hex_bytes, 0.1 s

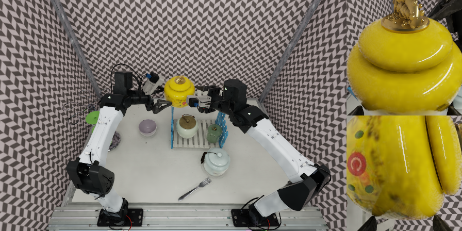R 101 492 527, -63 28 73, 8 -90 42, 61. L -33 499 522, 88 30 36, 37 3 -93, 89. Camera 882, 0 77 64, 100 0 0

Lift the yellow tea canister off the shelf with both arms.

88F72380C80F80B7FD58173388A76C82C7E17FB0C6
